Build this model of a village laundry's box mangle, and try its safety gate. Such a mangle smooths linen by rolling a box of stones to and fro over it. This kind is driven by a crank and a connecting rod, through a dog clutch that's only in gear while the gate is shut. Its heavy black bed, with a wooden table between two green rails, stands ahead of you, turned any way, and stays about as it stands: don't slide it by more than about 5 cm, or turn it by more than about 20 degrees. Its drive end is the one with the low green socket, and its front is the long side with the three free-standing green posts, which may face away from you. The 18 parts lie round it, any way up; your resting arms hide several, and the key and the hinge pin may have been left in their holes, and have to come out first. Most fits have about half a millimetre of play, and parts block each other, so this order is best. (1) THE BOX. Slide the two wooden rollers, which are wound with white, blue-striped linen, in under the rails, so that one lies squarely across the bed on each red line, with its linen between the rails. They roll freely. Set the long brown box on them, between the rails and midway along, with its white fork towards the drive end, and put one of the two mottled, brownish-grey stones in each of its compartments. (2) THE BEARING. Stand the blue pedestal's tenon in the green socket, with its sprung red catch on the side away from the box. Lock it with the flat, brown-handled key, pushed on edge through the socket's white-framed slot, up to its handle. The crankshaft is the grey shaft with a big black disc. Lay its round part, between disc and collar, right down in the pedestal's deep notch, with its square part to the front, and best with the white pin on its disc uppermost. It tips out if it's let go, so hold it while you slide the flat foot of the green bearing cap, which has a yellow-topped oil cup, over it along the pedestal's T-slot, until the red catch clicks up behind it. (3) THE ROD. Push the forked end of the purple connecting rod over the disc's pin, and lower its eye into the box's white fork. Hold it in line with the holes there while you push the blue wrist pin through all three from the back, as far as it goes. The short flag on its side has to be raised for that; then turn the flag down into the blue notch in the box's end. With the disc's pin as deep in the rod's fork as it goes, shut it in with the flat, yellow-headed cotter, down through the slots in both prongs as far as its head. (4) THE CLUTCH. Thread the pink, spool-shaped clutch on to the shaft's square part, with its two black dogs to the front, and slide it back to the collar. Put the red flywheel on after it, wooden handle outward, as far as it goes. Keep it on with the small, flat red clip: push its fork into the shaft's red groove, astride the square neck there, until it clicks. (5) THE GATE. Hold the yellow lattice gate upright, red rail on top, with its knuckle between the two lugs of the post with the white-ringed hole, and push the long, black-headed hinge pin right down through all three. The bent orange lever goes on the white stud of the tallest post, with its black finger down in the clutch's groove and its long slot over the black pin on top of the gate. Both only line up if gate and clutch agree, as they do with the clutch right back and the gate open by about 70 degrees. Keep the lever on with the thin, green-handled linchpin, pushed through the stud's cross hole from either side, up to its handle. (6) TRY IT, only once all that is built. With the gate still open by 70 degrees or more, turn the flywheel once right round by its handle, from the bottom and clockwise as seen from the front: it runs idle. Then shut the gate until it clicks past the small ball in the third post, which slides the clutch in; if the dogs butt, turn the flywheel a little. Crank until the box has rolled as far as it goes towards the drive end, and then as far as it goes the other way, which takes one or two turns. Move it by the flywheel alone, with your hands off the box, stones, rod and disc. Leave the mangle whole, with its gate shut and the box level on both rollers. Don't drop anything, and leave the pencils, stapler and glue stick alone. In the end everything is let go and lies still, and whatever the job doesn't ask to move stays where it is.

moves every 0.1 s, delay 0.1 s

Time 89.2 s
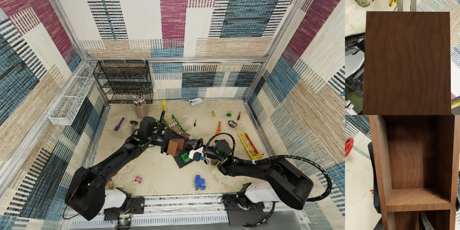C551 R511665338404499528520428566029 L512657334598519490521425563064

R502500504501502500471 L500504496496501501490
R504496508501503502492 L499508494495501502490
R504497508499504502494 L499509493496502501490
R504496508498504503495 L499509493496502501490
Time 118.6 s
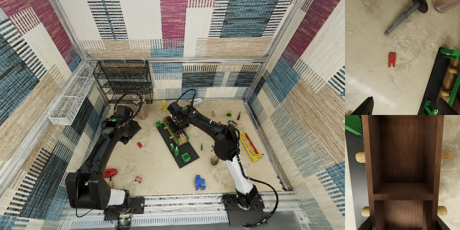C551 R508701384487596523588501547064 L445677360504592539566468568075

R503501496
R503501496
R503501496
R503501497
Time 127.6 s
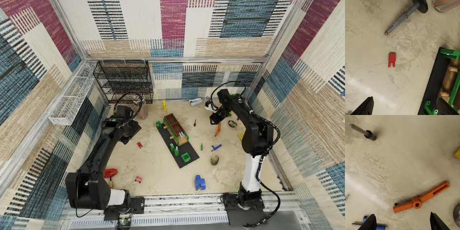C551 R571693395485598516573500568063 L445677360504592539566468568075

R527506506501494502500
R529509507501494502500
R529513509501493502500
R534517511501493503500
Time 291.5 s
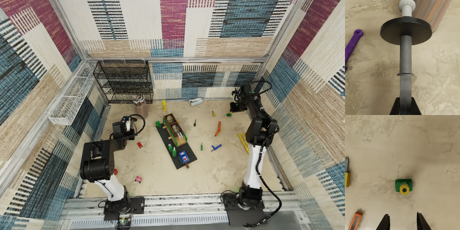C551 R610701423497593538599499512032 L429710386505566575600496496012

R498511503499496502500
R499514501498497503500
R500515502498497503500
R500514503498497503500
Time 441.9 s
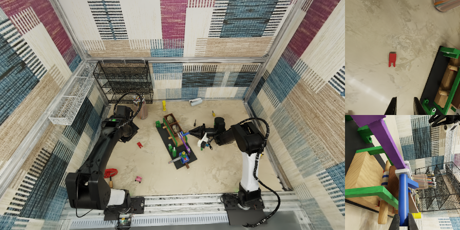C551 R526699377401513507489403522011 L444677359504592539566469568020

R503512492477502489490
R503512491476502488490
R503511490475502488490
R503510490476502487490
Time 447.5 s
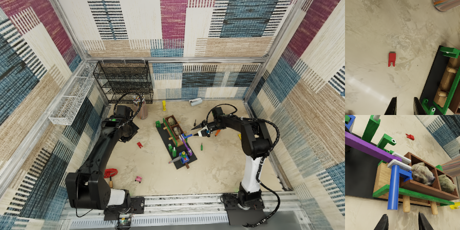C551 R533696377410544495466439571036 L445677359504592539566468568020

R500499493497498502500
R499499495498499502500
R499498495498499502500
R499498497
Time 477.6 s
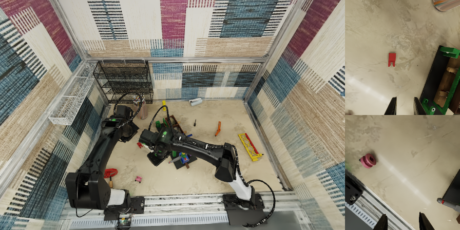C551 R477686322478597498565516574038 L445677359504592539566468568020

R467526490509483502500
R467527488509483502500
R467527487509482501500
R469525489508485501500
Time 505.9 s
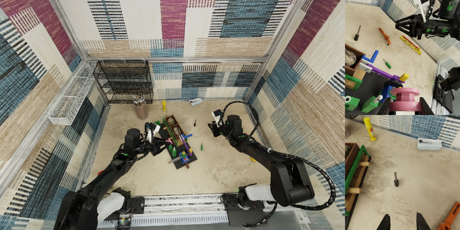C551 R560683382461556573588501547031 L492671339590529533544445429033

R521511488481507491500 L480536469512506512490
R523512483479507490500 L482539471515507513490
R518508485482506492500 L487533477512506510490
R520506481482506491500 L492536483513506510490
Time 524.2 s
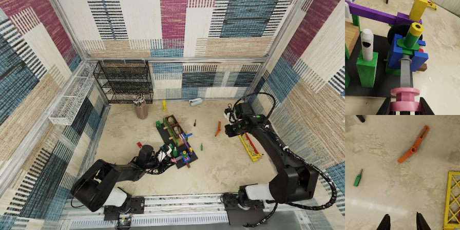C551 R581677363494593537596496527031 L501706330586545524541468415034

L504500503
L502500502
L502500502
L502500502
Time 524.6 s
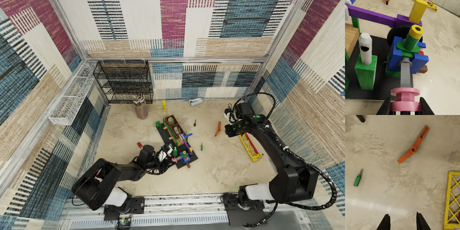C551 R581677363494593537596496527031 L501706331586545525542468415034

L502501501
L501501501
hold
hold
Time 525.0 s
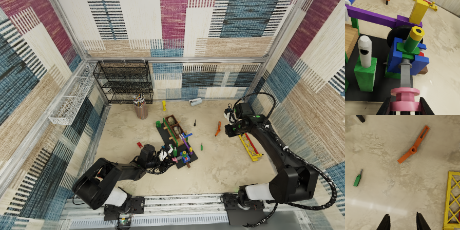C551 R581677363494593537596496527031 L502706331585546524542467415034

hold
hold
L504499503499500499490
L508498506500499498490
L511498507
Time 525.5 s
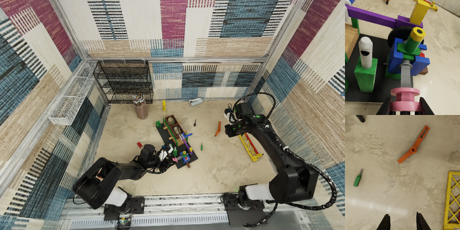C551 R581677363494593537596496527031 L502706331586546524541467415033

L512498508500499498490
L508498506
L507498505
L506498505
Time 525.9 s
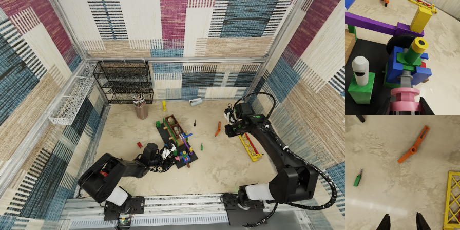C551 R581677363494593537596496527031 L506706333586545523541465416034

L508499505501499498490
L508499505
L508500504
L507501503
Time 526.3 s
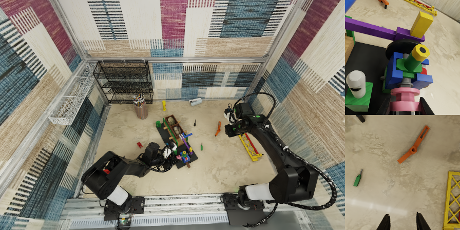C551 R581677363494593537596496527031 L508706334587544523541465416034

L504501502
L502501501
hold
hold
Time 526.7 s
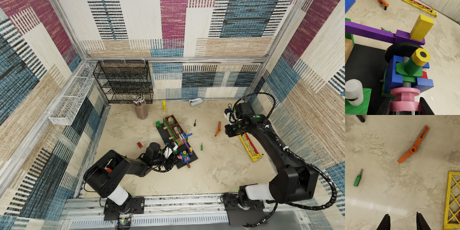C551 R581677363494593537596496527031 L509706335587544524541465416034

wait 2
L501501501500500500514
L501500501500500500510
L501500500500500500509
L500497501
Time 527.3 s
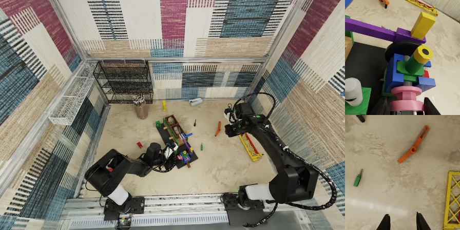C551 R581677363494593537596496527031 L509707335586545524541464416044

L500495501
L500495501
L494495498500501500500
L489494495
L486495492498502500500
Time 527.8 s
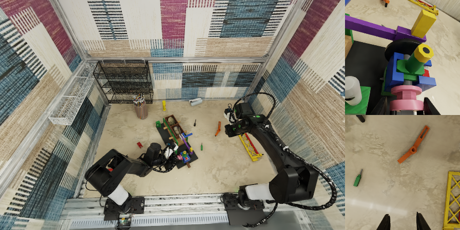C551 R581677363494593537596496527031 L509706335586545524542464417044

L487498491498503500500
L484499489498502501500
L482496490500501501500
L485496491
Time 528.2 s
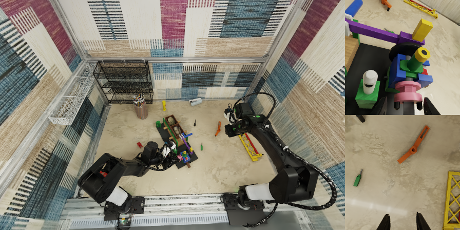C551 R581677363494593537596496527031 L505703335586544525543464417044

L491499492
L495507491498503501500
L495509491497503501500
L496508492498503501500
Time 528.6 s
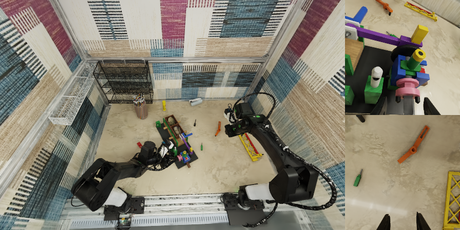C551 R581677363494593537596496527031 L504701335587542526542465416044

L496508492498502501500
L497507493
L498504496
hold
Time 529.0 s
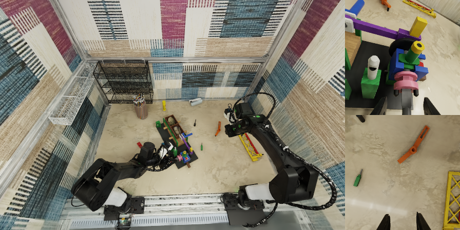C551 R581677363494593537596496527031 L503703333587544524541464416044

hold
hold
hold
L486504495498500505484
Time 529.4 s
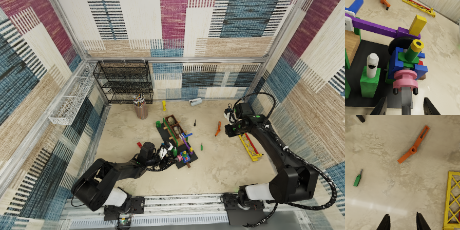C551 R581677363494593537596496527031 L503703333587544524541464416044

L473509489496500510484
L468510486496500512492
L464509484497499514500
L459511483497498517500
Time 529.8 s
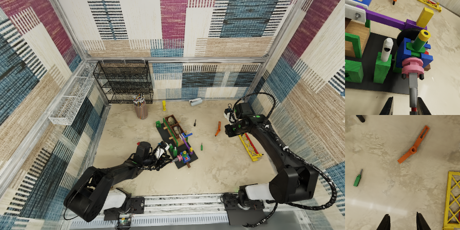C551 R581677363494593537596496527031 L494703332582551526546468417028

L460510485498497517500
L458510484498496520500
L456510483497496522500
L462507486497496520500
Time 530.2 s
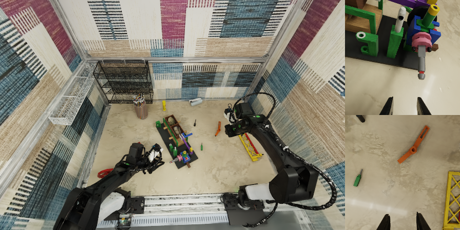C551 R581677363494593537596496527031 L482704328572563530554475420028

L461502486497496521500
L459500484497497523500
L455496484496496526500
L456492484496497527500
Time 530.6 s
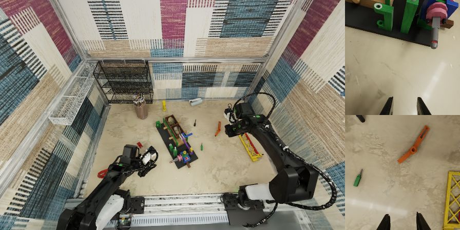C551 R581677363494593537596496527031 L470703325558575533562486423028

L458491483494499528500
L458491482492500529500
L458488481491501529500
L458486480491502529500
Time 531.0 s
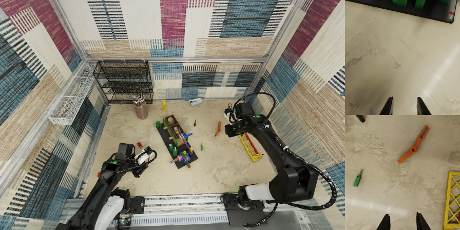C551 R581677363494593537596496527031 L460698322538588530564499423028

L458483479491503528500
L458483477490504528500
L459482478489505528500
L459480478489506528500
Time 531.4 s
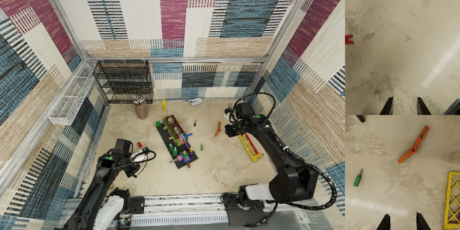C551 R581677363494593537596496527031 L449692319516596524560510420028

L459482482489506527500
L459483485489507526500
L460489490489508525500
L461492495489509525500
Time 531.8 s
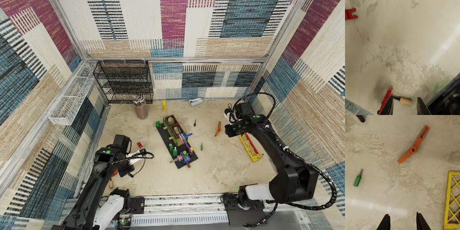C551 R581677363494593537596496527031 L439688316496599515552515416028

L461499500488510524500
L462502503487510522500
L470500503491507517500
L475500504492507514500
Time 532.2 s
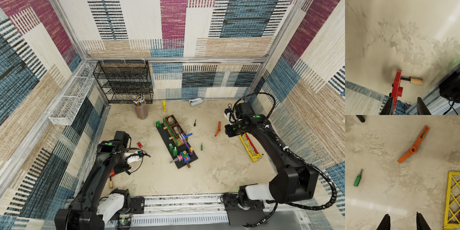C551 R581677363494593537596496527031 L431690317480598503543512410028

L478499504494506512500
L478502504493505511500
L481502503493504510500
L486499502496503508500
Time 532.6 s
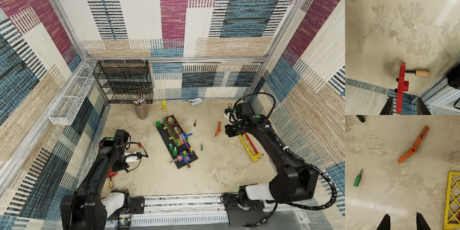C551 R581677363494593537596496527031 L425692318471596496536507407028

L488499500496502507500
L489500498495501506500
L488503496494500506500
L488504495493500505500
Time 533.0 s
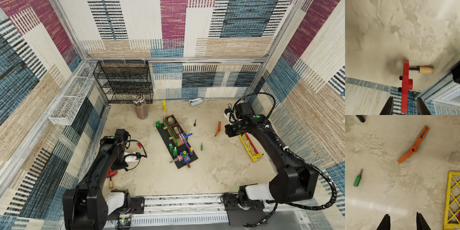C551 R581677363494593537596496527031 L423694319468594493535505406028

L488504494493500505500
L491502494494500505500
L493501494495501505500
L495499494496501504500
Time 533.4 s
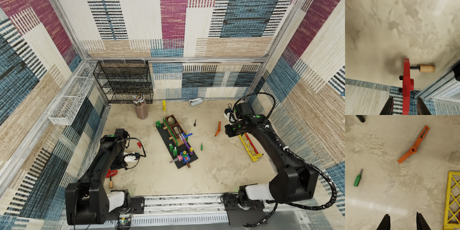C551 R581677363494593537596496527031 L422695319467594490535502406028

L495499494497501504500
L496498493497500503500
L496498493497500503500
L496498494497500503500
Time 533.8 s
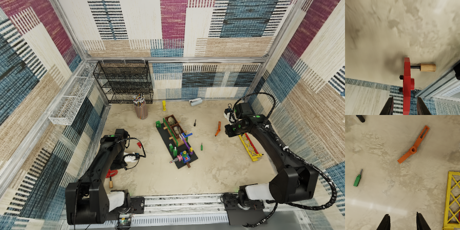C551 R581677363494593537596496527031 L421695319465593490534502406028

L497499494497500502500
L499499495
L500500496
L500500497
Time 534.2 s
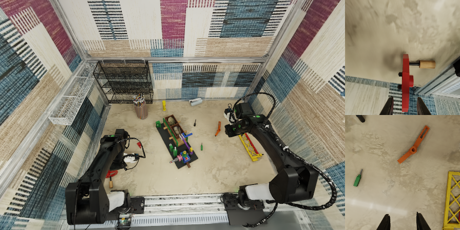C551 R581677363494593537596496527031 L420694318464592488534501406028

hold
hold
hold
hold
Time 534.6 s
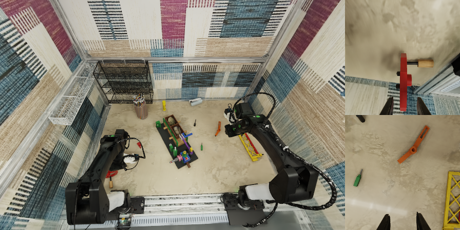C551 R581677363494593537596496527031 L420694317464592487534500406028

L498507504502501500500
L495515508503502500500
L493520508503502500500
L491519509504501500500
L493512510505501501500
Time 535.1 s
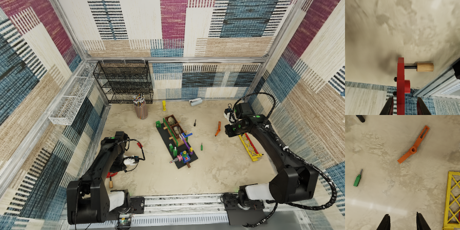C551 R581677363494593537596496527031 L419700316464592486533498406028

L494509510505501501500
L495508509504501501500
L494509507503500500500
L495507506503500500500
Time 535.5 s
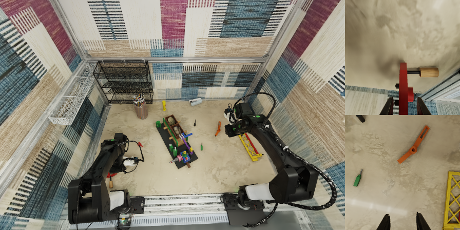C551 R581677363494593537596496527031 L418703316464592487533499406028

L495506505
L496506504502500500500
L496506502
L497504503
